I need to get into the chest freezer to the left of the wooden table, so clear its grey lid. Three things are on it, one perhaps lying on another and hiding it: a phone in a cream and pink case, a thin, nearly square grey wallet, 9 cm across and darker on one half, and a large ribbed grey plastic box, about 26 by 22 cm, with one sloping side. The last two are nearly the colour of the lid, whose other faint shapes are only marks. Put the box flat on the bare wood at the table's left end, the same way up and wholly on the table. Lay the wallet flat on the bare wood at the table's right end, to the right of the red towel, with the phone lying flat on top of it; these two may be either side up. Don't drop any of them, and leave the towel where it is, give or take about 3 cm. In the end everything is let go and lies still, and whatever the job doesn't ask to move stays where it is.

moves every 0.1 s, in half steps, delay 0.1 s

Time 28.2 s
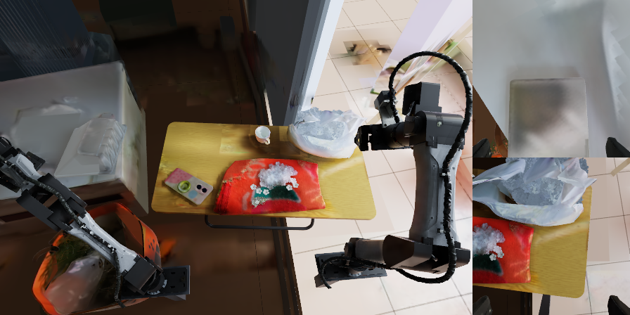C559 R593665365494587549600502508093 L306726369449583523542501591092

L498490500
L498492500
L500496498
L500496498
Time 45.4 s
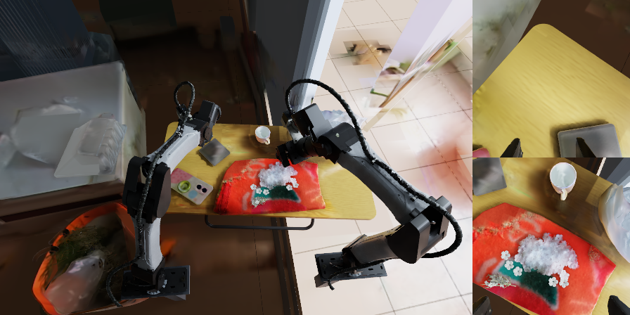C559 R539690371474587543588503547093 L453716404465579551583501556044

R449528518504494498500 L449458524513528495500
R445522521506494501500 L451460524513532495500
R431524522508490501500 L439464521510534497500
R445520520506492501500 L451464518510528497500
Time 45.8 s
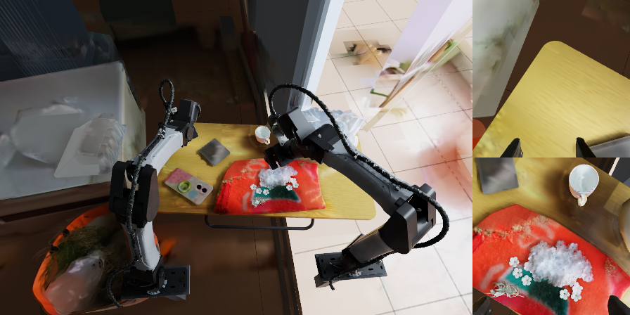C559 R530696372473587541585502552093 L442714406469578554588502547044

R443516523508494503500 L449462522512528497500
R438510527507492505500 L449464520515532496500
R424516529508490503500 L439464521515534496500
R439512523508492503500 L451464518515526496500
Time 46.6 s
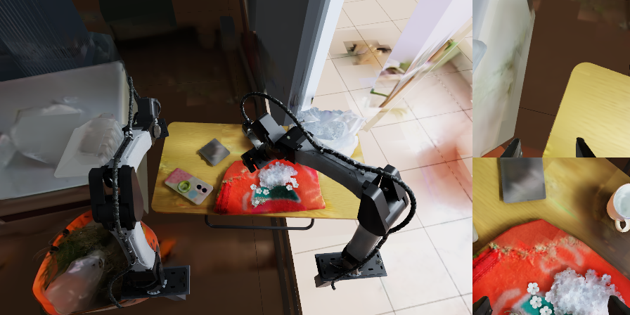C559 R512705376469587538579502561093 L420712409478577560595503531044

R442518527506492503500 L449460522518526498500
R440518531508490503500 L452460528521528496500
R425522537507488505500 L440460533521530496500
R440520527506490503500 L452462532520524498500
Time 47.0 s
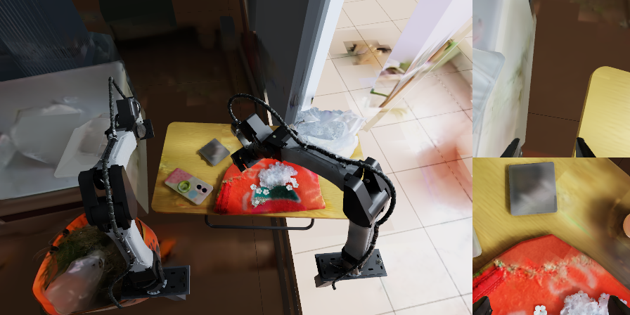C559 R504710379467587537577501564093 L408711409483576562597503524044

R444524529504492502500 L448472534518524498500
R443524535504492502500 L448484532516526498500
R432528544506492503500 L437488537516528498500
R448526532504494502500 L448486528514522498500
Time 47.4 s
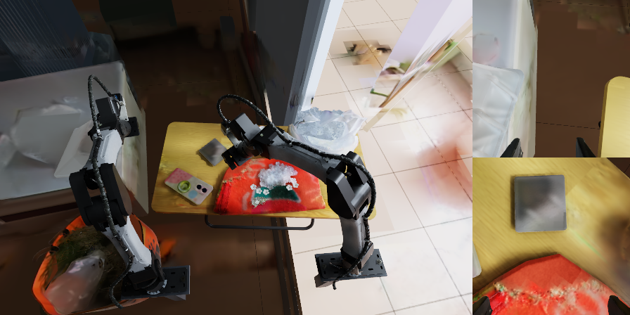C559 R496714384466587537575501566093 L397708411486574566598502518044

R452530530502494502500 L448484528516522498500
R453528537 L450484530516526498500
R444530548504496502500 L438486533517528496500
R448538546 L428492528515526496500
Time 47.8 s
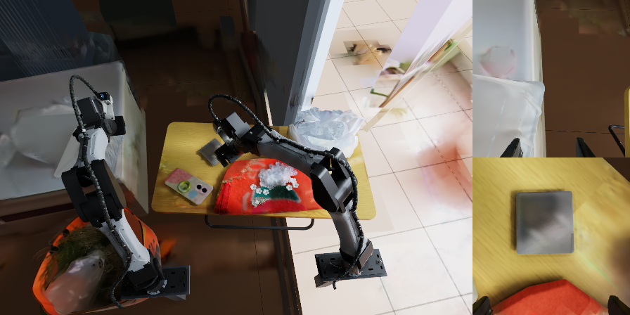C559 R489719390465586537574501567093 L386708414490571569599502512044

R457540539 L435494518513524495500
R468534532 L456494517511524495500
R479524522 L482492516511522495500
R484520516 L488492517511520495500
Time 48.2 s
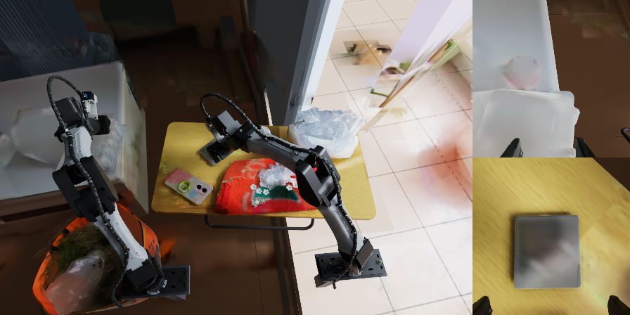C559 R482724396464585538574501567093 L373708416493570572600502508044

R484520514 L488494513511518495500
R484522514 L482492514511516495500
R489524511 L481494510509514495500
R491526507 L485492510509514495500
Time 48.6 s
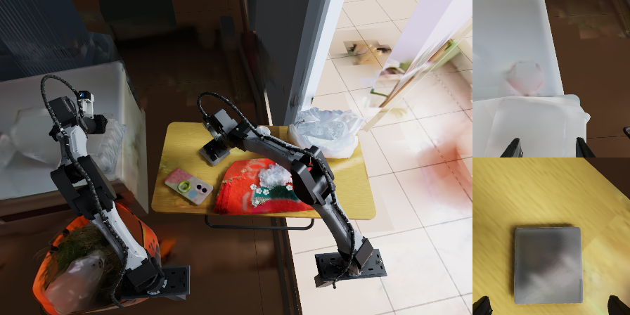C559 R479725399464585539574501568093 L369708417496569572600502504044

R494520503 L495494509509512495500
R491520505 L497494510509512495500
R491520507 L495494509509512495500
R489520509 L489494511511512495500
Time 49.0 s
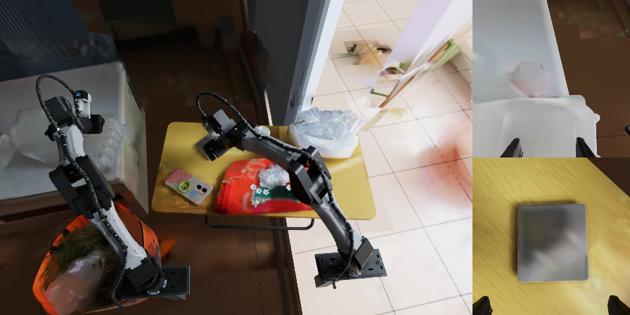C559 R478727400464585538574501568093 L367708418498569572600502502044

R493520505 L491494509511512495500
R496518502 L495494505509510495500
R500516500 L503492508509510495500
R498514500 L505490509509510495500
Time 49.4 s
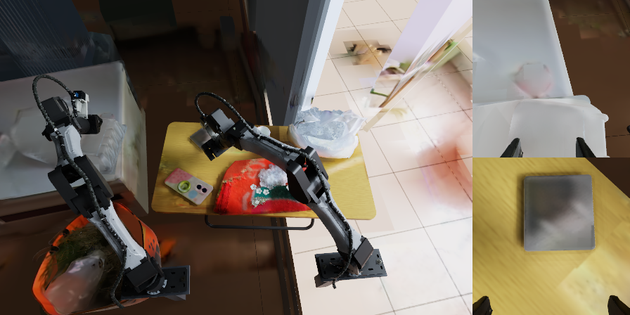C559 R477727401464585538574501568093 L365709418498569573600502501044

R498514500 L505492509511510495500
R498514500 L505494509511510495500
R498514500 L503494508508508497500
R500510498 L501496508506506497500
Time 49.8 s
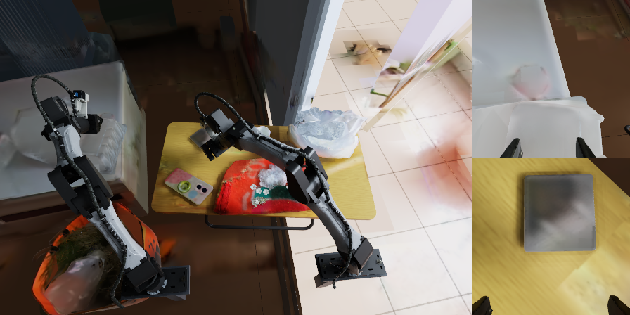C559 R477728401464585538573500568093 L366708418501567574600500499044

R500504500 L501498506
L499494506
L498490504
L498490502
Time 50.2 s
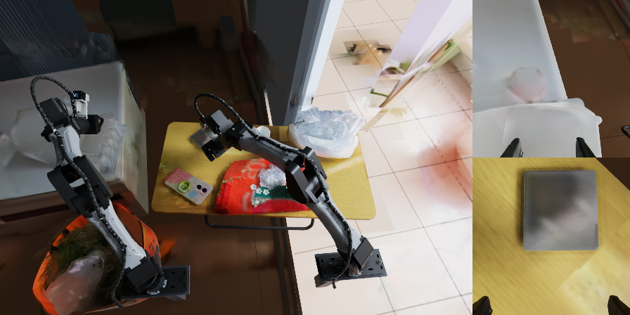C559 R477729400465586537573500569093 L366709419504566575600498496044

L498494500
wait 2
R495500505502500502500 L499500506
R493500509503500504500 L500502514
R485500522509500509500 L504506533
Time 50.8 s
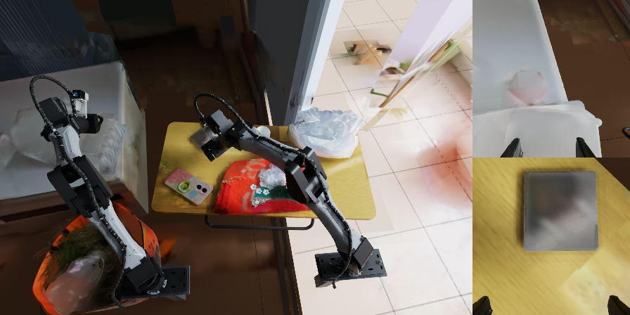C559 R477729401465586537573500569093 L366707419504565576600499496044

R478500534514500514500 L510518548
R468500548520500519500 L515532556494496497500
R465504558523500523500 L525540559491496495500
R476508547518500516500 L523538539489494495500
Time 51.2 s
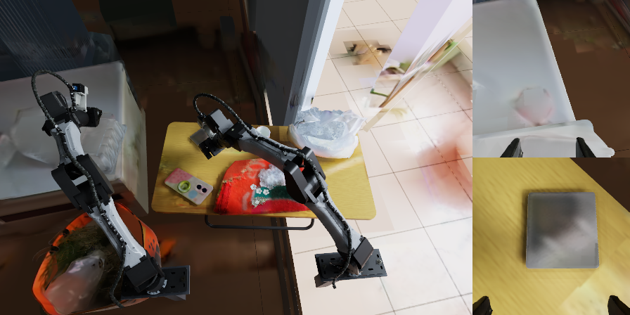C559 R473729404459581542572501569093 L365706427503562578600502495044

R478506548518500516500 L515536526489494495500
R478502546518502516500 L508536513489492495500
R476498545518502518500 L506532515490494497500
R482498534514502514500 L505532507491494495500
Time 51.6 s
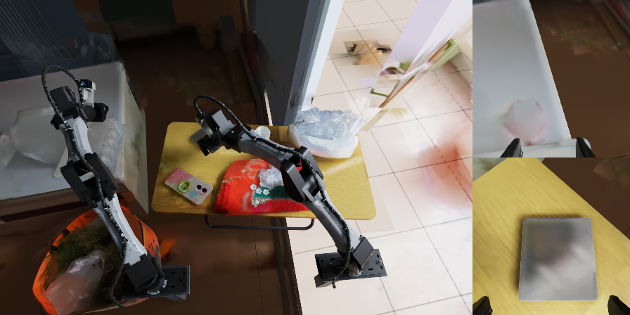C559 R469730410454574548572500569093 L367709434503563578600502495044

R484494530512500514500 L506538503491494495500
R486490531513500512500 L508540501491494495500
R486488531513500512500 L510540503492494497500
R488490531513502512500 L509546505492494497500
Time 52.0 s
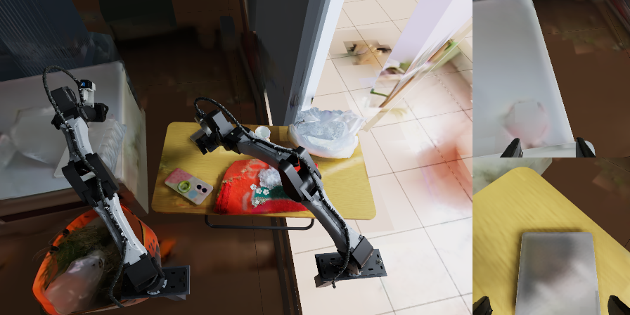C559 R467731413450570551572501570093 L366710434503563578600501495044

R488488529513502512500 L509550507492496497500
R488484529513502512500 L509550507492496497500
R491484527511502511500 L507548507492496497500
R493486523509502509500 L507540505492496497500
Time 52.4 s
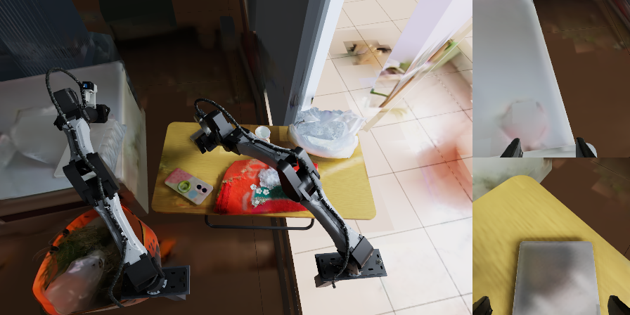C559 R465732415448567553572501570093 L367714435503563577600501496044

R496486520507502507500 L510530503494496497500
R498484516507502507500 L508524503494496497500
R498484514507502507500 L508520503496496498500
R498486514505502505500 L508520501494496497500
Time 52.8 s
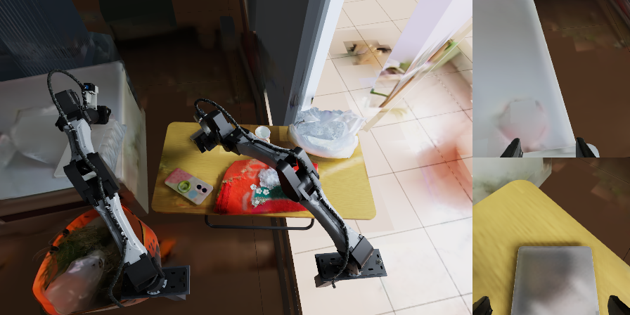C559 R465731416447566554572501569093 L367715435503564577600501496044

R501488512505502505500 L508520501494496497500
R503492510 L506520499494496497500
R501492508 L502518496
R502498504 L498514496
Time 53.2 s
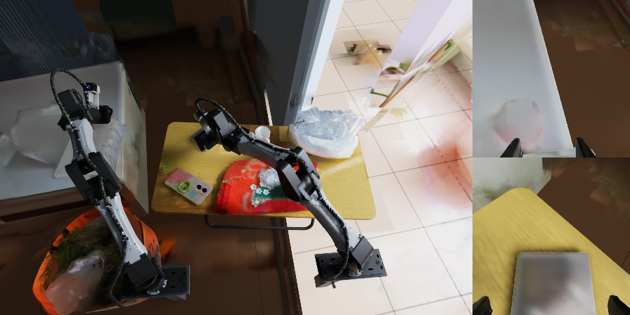C559 R464730418446563556572501569093 L368717436502565576600500497044

L498506498
R502504496 L498504498
R502504496 L498504498
R502502496 L498504498
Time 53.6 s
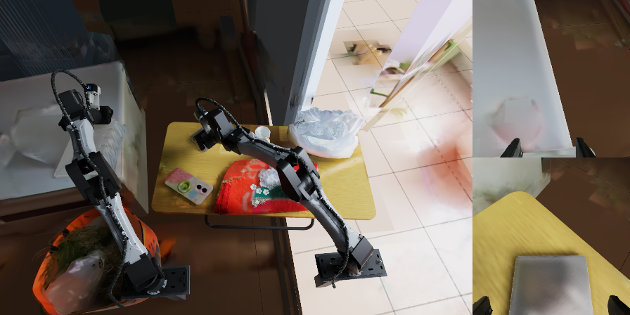C559 R464730418446563556572501569093 L368717436502565576600499498044

R500496498 L498504498
R498494498 L498504498
R498494498 L500504498
R500494500 L500504498
R500494500 L500504498
R500494500 L500504498
R500494498 L500504498
R500494500 L500504498
R500496500 L500504498
R500496500
R500496500
R500494500
R497504508 L497504494
R492514515 L495504489
R492522515 L492504479
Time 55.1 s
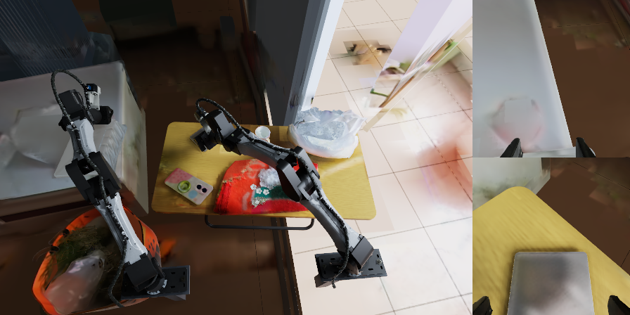C559 R465730418446563556572501569093 L368717436502565576600500498044

R494542513 L492504469
R501566506497502496500 L487504454494498497500
R501572508497502496500 L482502445494496497500
R499566508 L477502439493496495500
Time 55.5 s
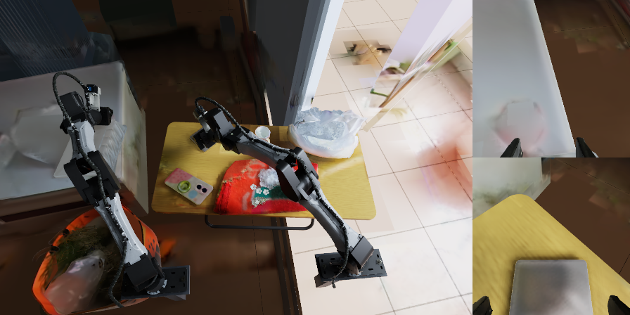C559 R464731419446562556572501569093 L367717436501562578600502497044

R497556510 L474504436493494495500
R497540510 L474504436491494495500
R497532510 L475508437491494495500
R497526510 L475506437491494495500
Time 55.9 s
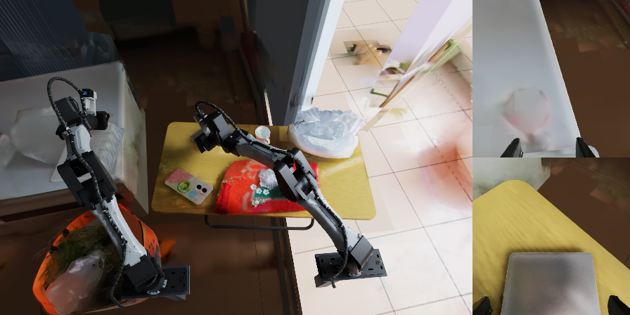C559 R464735419447564555572500569093 L365717430500562579600502498044

R497526508 L475508439491494495500
R497528508 L479508445491494495500
R499528508 L480510447489494495500
R499526506 L484512450489494495500
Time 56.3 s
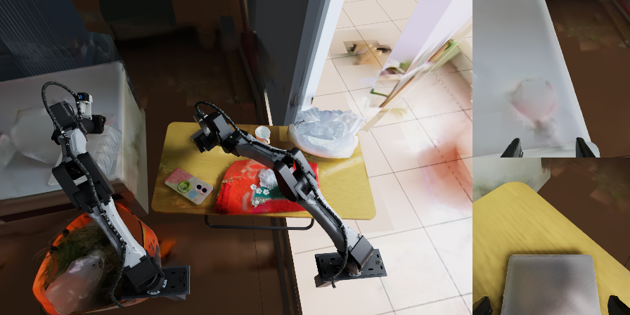C559 R463736419446563556572500569093 L363716426500561579600502499044

R502516504 L484512450489494495500
R500502504 L484512450489494495500
R499492506 L484510450489494495500
R500492504 L484512450489494495500
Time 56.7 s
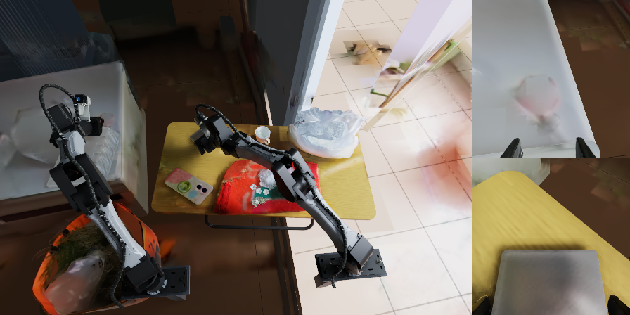C559 R463740420447564556572500569093 L362716424499561580600502499044

R500496502 L485512454487494494500
L489512458487494494500
L491512461487494494500
L490512463487494494500
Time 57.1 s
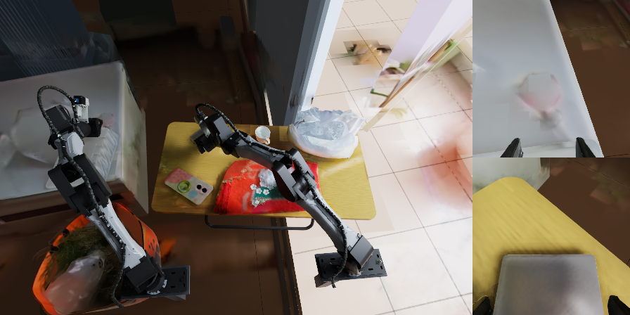C559 R463739420446563556572500569093 L361716422499560580600502499044

L490512463487494494500
L490512463487494494500
L492512465489496495500
L497512473491496495500
L502512484493498495500
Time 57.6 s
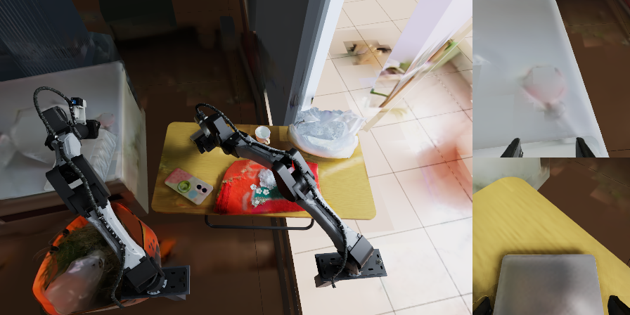C559 R463739420446563556572500569093 L359716419498562578600502501044

L507512493495500495500
L507512495495500495500
L507512495495500495500
L507514491495500495500
R502504498 L506514487495500495500
R500504498 L503516478495500495500
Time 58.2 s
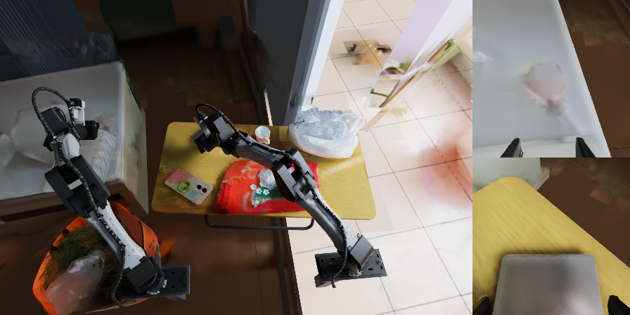C559 R463739420446563556573500569093 L359716418498563578600501502044

R500506498 L501516474495500495500
R500506498 L501516476
R500506498 L501516478
R500506498 L500516480
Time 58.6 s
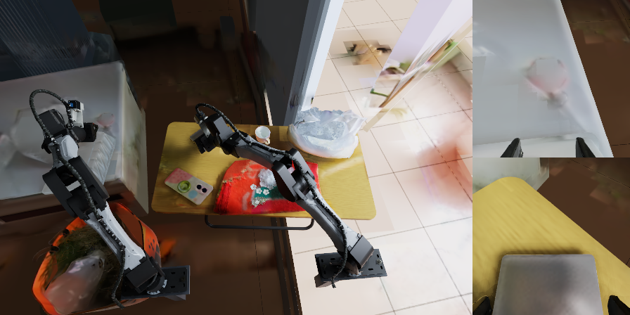C559 R463739420446563556573500569093 L358716415498563577600501502044

R500506498 L501518478
R500506498 L502518482
R500506498 L500518484
R500506498 L502518484
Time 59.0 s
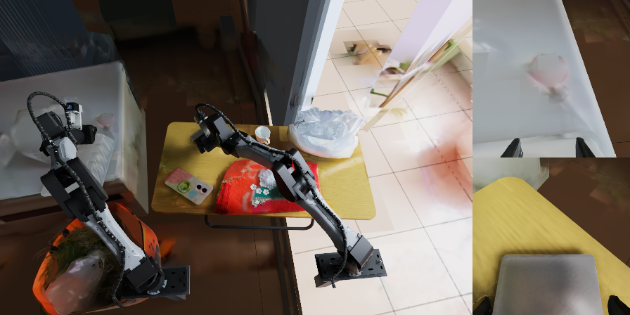C559 R463739420446563556573500569093 L358716413498563577600501502044

R500506498498500500467 L502518486
R500506498498500500467 L501518488
R500506498498500500477 L503518492
R500504498498500500477 L503518494
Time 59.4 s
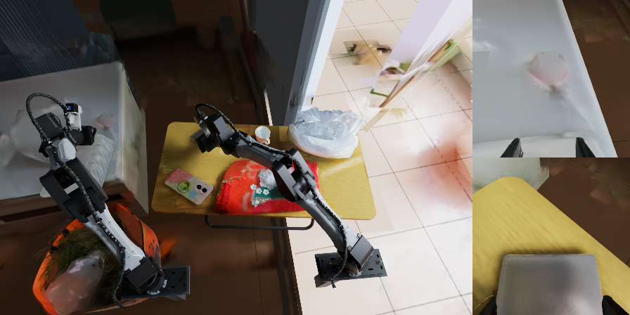C559 R463739420446563556573500569084 L358715412498563577600501502044

R500504498498500500477 L503518494
R500504498 L503518494
R500504498 L503518494
R500504500 L503518492
L503518494
L503518494
R502504498 L503518494
R502504498 L503518494
L503518494
L503518494
L503518494
L503518494
L503518494
L503518494
L503518494
R502504500 L503518494
L503518494
L503518494
L503518494
L503518494
R502498500 L503510494498500498500
R502494500 L503504494
R502486498502500500490 L503494494500500500500
R502478500 L503484494
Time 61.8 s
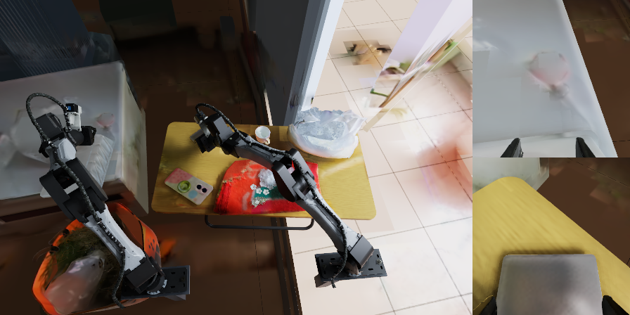C559 R463739420446563556573501569084 L358715412498563577600501502044

R502468498504500502490 L502470496504500502500
R500456498 L502454500507502505500
R500440498505500505490 L503440504511502507500
R500424498507500507490 L503426508515502510500
